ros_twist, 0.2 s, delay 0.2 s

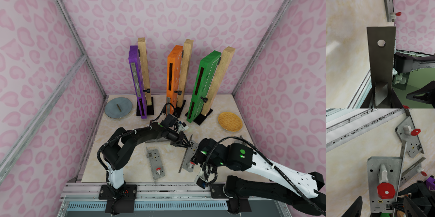R 100 -111 189, 18 38 -91, 35 84 42, 56. L 211 -87 137, -36 -83 -43, -16 -40 90, 20. Camera -111 59 883, 63 0 -78, -1 -100 0

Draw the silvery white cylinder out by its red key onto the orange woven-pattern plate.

right_twist: {linear: {x: -0.005, y: -0.007, z: -0.032}, angular: {x: -0.08, y: 0.04, z: 0.02}}
right_gripper: {position: 0.056}
left_twist: {linear: {x: 0.000, y: 0.000, z: 0.000}, angular: {x: 0.00, y: 0.00, z: 0.00}}
left_gripper: {position: 0.000}
